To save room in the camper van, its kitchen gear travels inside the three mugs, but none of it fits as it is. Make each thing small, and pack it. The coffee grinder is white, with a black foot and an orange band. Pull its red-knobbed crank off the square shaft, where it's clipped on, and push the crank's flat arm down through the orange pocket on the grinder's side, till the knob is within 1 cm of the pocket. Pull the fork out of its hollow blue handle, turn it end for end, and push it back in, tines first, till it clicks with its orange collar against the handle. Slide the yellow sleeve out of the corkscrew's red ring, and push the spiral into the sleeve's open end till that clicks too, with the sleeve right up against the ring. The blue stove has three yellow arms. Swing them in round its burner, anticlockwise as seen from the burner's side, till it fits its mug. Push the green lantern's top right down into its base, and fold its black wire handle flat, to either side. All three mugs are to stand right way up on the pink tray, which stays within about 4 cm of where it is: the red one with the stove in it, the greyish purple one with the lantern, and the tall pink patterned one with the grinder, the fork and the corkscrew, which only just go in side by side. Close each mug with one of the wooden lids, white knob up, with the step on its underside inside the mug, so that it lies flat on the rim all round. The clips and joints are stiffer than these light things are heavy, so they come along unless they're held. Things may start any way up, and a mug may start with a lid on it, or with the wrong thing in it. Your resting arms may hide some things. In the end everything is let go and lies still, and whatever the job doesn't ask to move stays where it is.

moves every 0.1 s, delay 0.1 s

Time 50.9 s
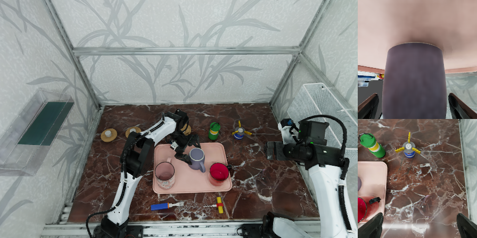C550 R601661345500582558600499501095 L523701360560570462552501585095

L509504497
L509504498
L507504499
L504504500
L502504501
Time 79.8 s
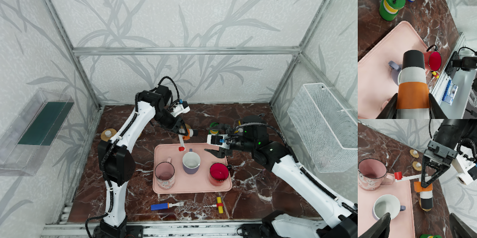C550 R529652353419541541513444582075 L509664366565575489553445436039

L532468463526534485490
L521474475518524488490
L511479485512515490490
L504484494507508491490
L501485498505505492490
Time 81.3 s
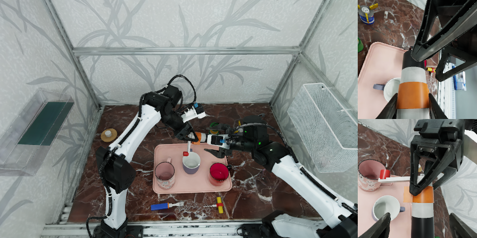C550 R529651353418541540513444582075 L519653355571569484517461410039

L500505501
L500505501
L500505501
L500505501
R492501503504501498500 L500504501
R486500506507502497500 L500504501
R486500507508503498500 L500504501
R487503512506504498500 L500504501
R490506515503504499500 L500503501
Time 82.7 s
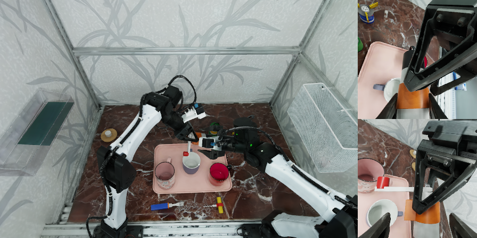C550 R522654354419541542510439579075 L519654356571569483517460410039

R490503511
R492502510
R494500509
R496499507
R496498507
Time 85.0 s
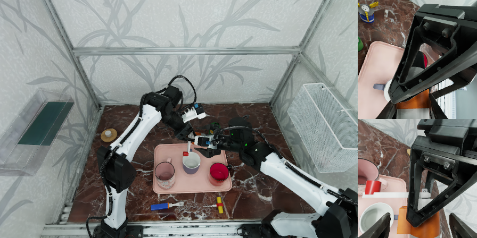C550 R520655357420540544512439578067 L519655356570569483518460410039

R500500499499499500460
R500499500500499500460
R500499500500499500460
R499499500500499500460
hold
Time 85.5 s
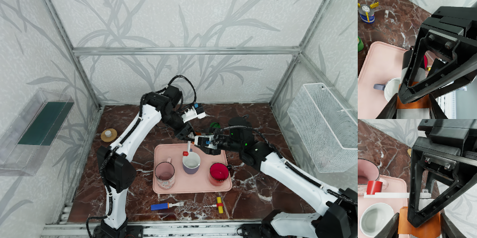C550 R519655356420541544512439578050 L519654356570569483518460410039

hold
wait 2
L500500499500500500516
L500500499501500500516
L500500499501500500515
hold
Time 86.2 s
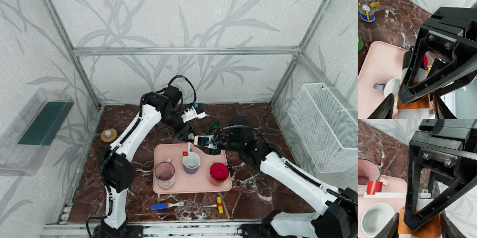C550 R519656356420541543511440579050 L519655356570569483518460410053

R500498500
R500498500
R500498500 L487489497499501501500
R501498501 L475480493496502502500
R501498501 L466469496488493496500
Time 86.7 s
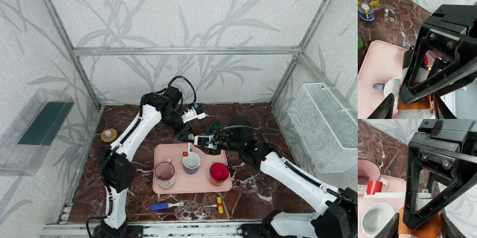C550 R519656356420541543511440579050 L518654355570569483518460410053

R500498500 L462469501478484491500
R506490498496504506490 L455480494466476488500
R512483496492509512490 L450479483460471486500
R503486494487511517490 L456480476465473485500
R491493492483512520490 L466479479472475485500
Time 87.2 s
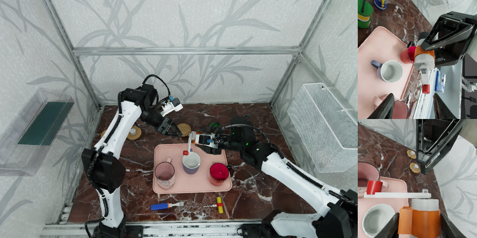C550 R521653356419539545517443580050 L499649356579559484536434434053

R479507495479511520490 L493487483483485488500
R472515496478510518490 L513496488489493492500
R481513501483509513490 L518497494495499494500
R491509505490508509490 L514495498498500495500
R500504506495507505490 L506491500499499495500
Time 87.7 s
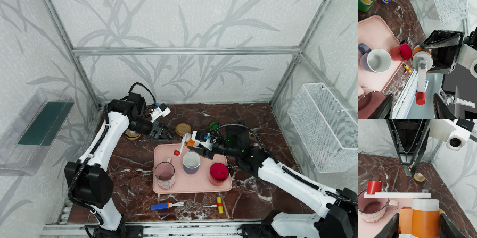C550 R513653352416532544532465588050 L495648350585551488540421454053

R501504505497505503490 L503492499499500496500
R501506503498504502490 L502492497499500496500
R501507502498503501490 L502492497499500496500
R501506502 L502493497499500497500
R500504501 L501495497
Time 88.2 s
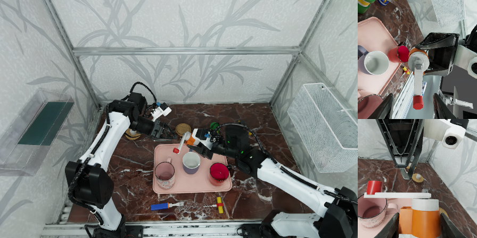C550 R513654353417530547537468587050 L496647350587548488539419455053

L500497498
R500502500
R500503500
R500502500
hold
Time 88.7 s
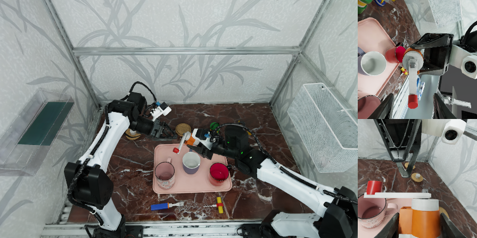C550 R513654354417530547538469587050 L497646350587547488537419456053

hold
hold
hold
L500500500501500500483
L500500500501500500483
L500500500501500500490
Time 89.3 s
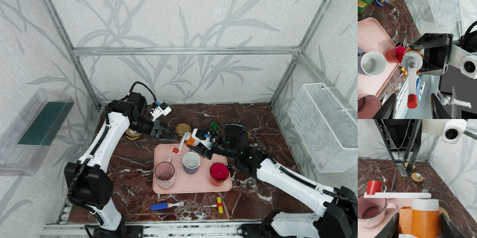C550 R513654354417530547538469587050 L497646350587547488537419456042

hold
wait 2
L506503504503499501500
L512506507505497502500
L516508506505498502500
L517508504504498502500
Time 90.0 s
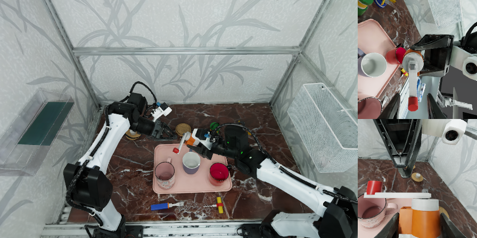C550 R513654354417530547538469587050 L497647350588547489537419455037

L514508504503499502500
L511508504502498502500
L507506505502498502500
L506506504502498502500
L507505503502499502500
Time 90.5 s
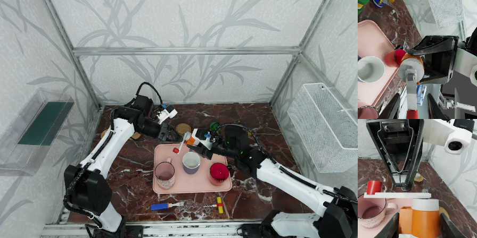C550 R513654354417530547538469587050 L503649349588547490537420454037

L508506501
L509507501
L506506501501499503500
L504504503502499503500
L502503504502499502500
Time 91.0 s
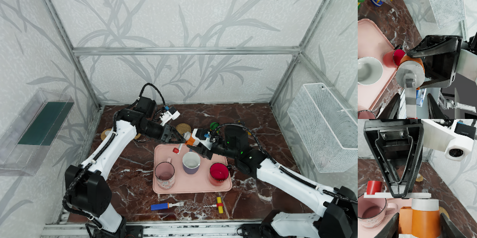C550 R513654354417530547538469587050 L505651348588547489537419454037

L501502504502499502500
L501502504
L501503503
L501502503
L501501503
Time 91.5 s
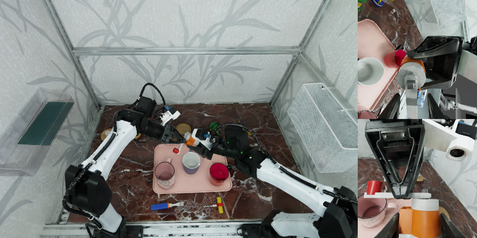C550 R513655354417531547538469587050 L505651349587548490538420454037

L500501502
hold
hold
L501499501500500500463
L501499501500500500463
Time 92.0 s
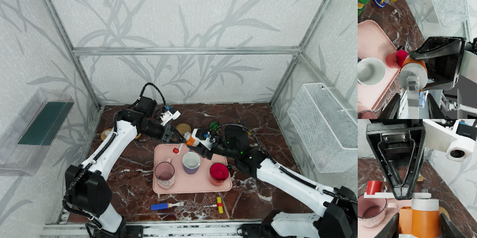C550 R513655354417531547538469587050 L505651349587549491539421453026

L501499501500500500485
L501499501500500500488
L501499501500500500488
L500499501500500500488
hold
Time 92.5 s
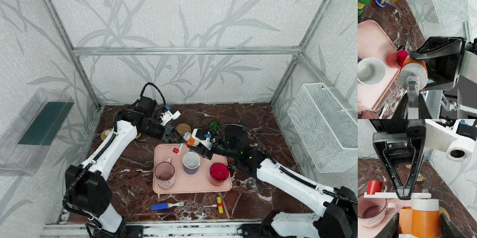C550 R513655354417531547538469587050 L505652349586549491540421453013

hold
hold
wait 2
L500500500498501500490
L500500499496501501490
L498493499499500502490
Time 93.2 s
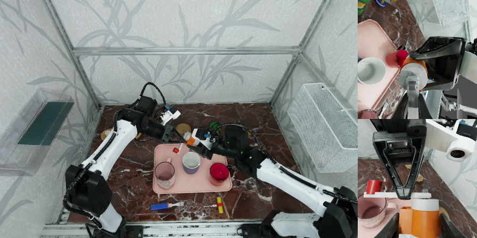C550 R513654354417530547538469587050 L505651349586550490541421454013

L496487498503499502490
L494481498506498503490
R500503499 L492477498508497503490
R501505499 L491473497510496503490
R502508498497501498490 L491470497511496503490
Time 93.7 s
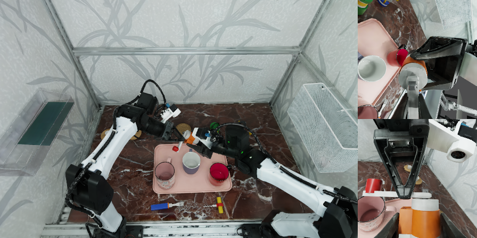C550 R512652354416527548538467586050 L505648349584553491544423455013

R502511498496501497490 L487470498510497502490
R503512499496501497490 L483469500509497500490
R503514499496501496490 L485473499508499498490
R501513500496501497490 L491480497507500497490
R499499502 L495491492503501498490
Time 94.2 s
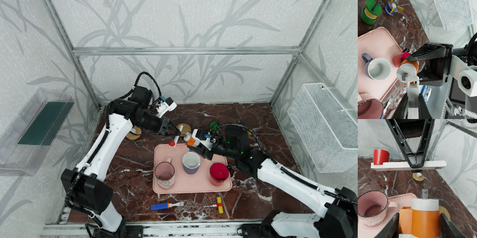C550 R513656353418533546537470588050 L501641352583556499549428451013

R497488504505500504490 L497496491
R497484504506500505490 L497496491
R497484503506500505490 L497497491
R497486503505500504490 L497497492
R498489502504500503490 L498500496
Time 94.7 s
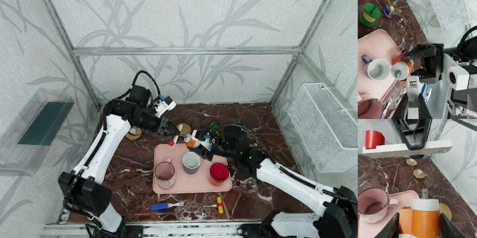C550 R513657353418533547538470588050 L501639350583555500547428449013

R499493501 L499502499
R500496500 L499504501
R500498500 L499503501
hold
hold
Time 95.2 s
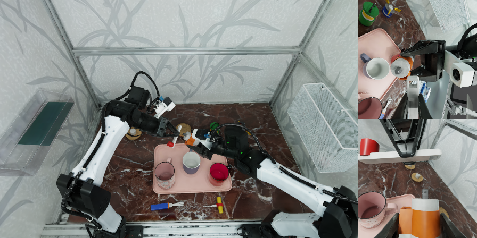C550 R513654354417530548538469587050 L500639349583555499547428449013

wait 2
L485499497503505502490
L469496494507509503490
L454497501519512505490
L449501507528515507490
R517511490493496498490 L453510513539520511490
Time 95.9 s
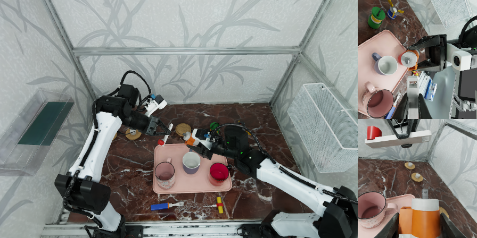C550 R513654354417530548538469587050 L489638351582557502546436439013

R534521482487493496490 L458516521548523515490
R552523482479494494490 L470522524555525519490
R561521485474496494490 L479527527558525521490
R554519486468498494490 L493525526560525524490
R546514486464498495490 L501517528564524525490
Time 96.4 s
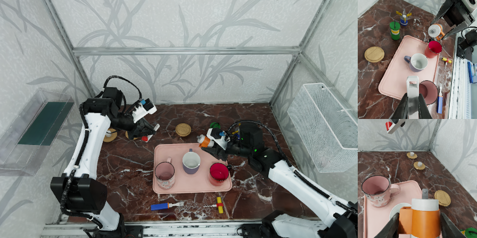C550 R528659353419539544538478590050 L477644356576563513534478409013

R532510487458500497490 L514512529564522526490
R524513487452502497490 L524511530563521526490
R508517491447506498490 L536511529559518525490
R496516495444509500490 L543510529556515523490
R475514498447510501490 L552509523548513520490
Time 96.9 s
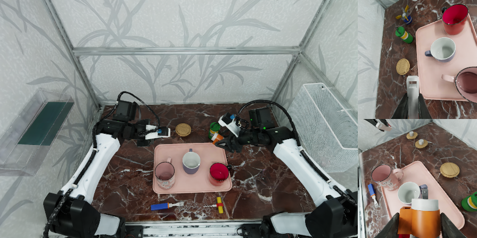C550 R542661356425559530546513588050 L484655360567566534499547412013

R458512498452509502490 L556507519541511516490
R450510492462506502490 L553501518532506512490
R453508490470505501490 L548500518525503508490
R472505490478505501490 L529499520517498505490
R488502493485504501490 L512498519511495503490
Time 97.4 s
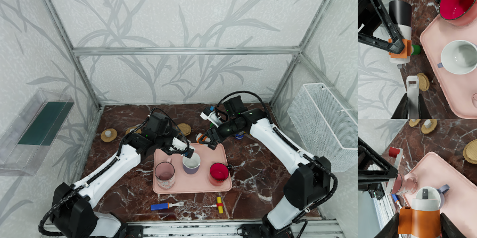C550 R526665358427568504552551569050 L508662359564561546467576444013

R499501495489504500490 L502494516508494501490
R501501496491502500490 L500493514506495500490
R502501496492502500490 L501495512505496500490
R502501496493501500490 L501495510504496499490
R501502496493500501490 L501496508503497499490
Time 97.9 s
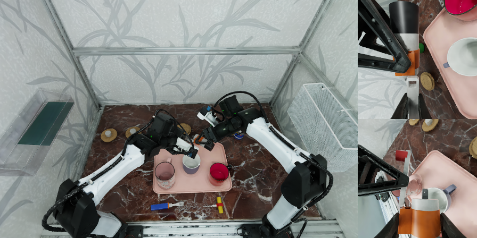C550 R524665357427569502554555564050 L510662362562560551466579448014

R500502496495500501490 L501497506502497499490
R500501497497500501490 L501499503
R499499497
R499499498
hold
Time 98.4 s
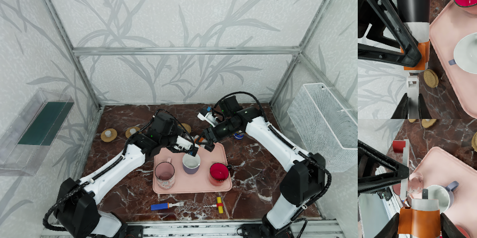C550 R524666357427569499554558560050 L510661364560558555468580450014

hold
hold
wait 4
L502502499499500501490
L504505498498500502490
L503504498498500502490
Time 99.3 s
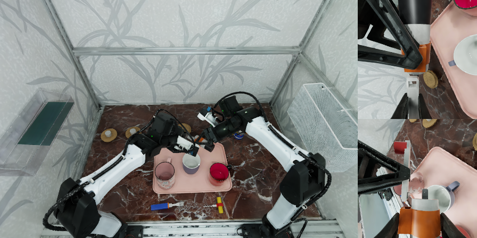C550 R524665356427568499554559560050 L510661364561558554469580449014

L501503500
L501499499
L503497498
L505496496
L505496496
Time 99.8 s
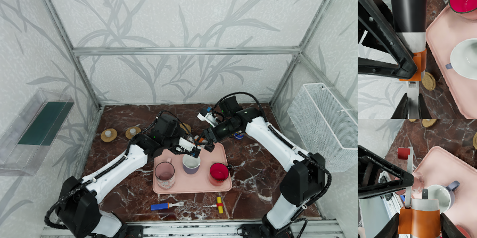C550 R524666356427568499554559560050 L512663363560560553467579448014

L505496496
R500498501 L506495495
R500498501 L508495494
R500498501 L509495492
R500498501 L507496494
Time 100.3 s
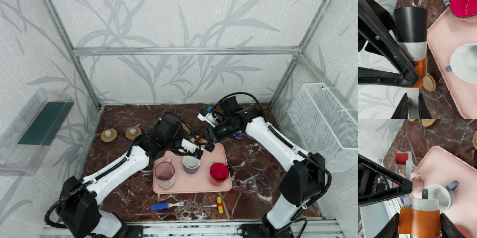C550 R524666356427568499554559560050 L514662361560560554467579448014

R500498501 L503497497
R500498501 L502497497
R500498501 L502497497
R500498500 L502497497
R500498500 L502497497
R500498500 L502497497
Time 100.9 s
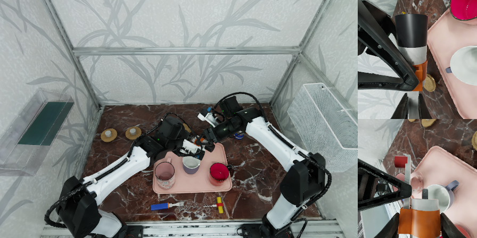C550 R524666357427568499554559560050 L515662361559560554468579448014

L502498498
L502499498
L502500498
L502500498
L502500498
L502500499
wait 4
L501500499500501500527
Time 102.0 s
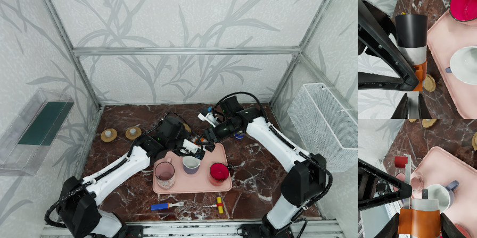C550 R524665356427568499554558560050 L515662360559560554467579448014

L501500499500501500527
L501500500500500500522
L495500505
L493500507501497501500
L494500506
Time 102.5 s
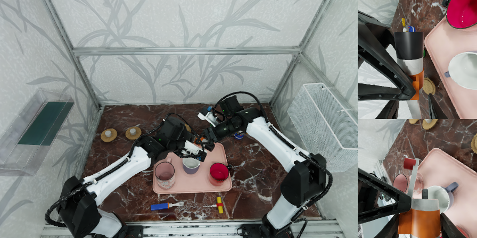C550 R524665357427568500554558561050 L517662358561560551466579448040

R500498486509484506490 L497493489502509493500
R499495474520469513490 L500486472502520484500
R500495462526460517490 L495484455503528481500
R502495455527457519490 L492479444504532480500
R501491455526459519490 L492476442505532481500
R500490456524460519490 L491478442505532484500
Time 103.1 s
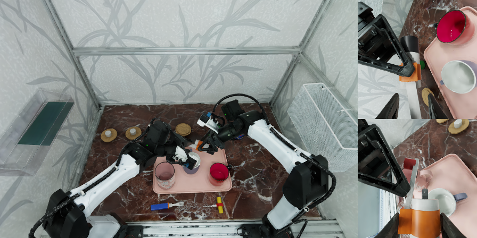C550 R524665350420559488521545587050 L513659348579549537469583454040

R499491459521464517490 L492482443504530488500
R498492461518467516490 L492485445504528490500
R496492466515471514490 L493489447502526493500
R494492469512473513490 L493493450501523495500
R495495476506481509490 L495499464500517498500
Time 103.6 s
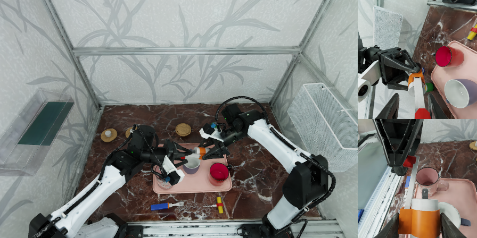C550 R523661340418551473477515596050 L511650331593535512470590469040

R498498482500488505490 L496503477499511499500
R500500486496494502490 L497505486499506500500
R500500489494496501490 L497504491499504500500
R499501490493497501490 L497504493
R499501490493498500490 L497504493
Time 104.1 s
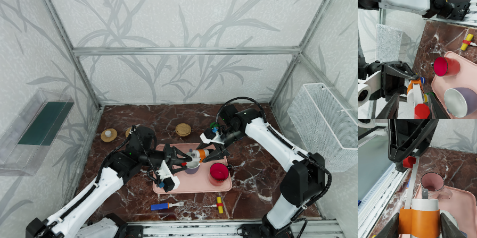C550 R522660337419549467465505593050 L510649325594533502469591473040

R499501491493499500490 L498503495
R499500493495499500490 L498503496
R500500496496500500490 L498503498
R500501498 L499503499
R500502500
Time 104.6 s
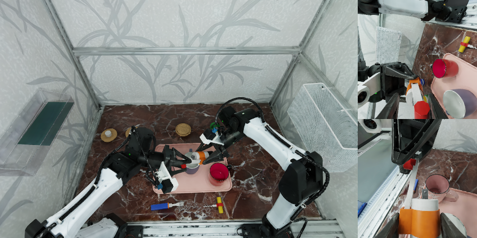C550 R522660335420547463463510592050 L510650324594533500468591473040

hold
hold
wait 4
L499500501500503500500
L497500501500507499500
L497499504500508499500
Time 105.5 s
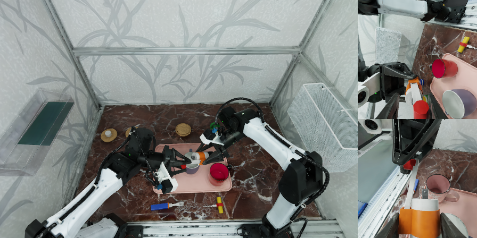C550 R522660335420547463463511592050 L509651324594533500468591473040

L498497506500509499500
L499493504501507498500
L500493501501506498500
L500494499500504499500
L501494500
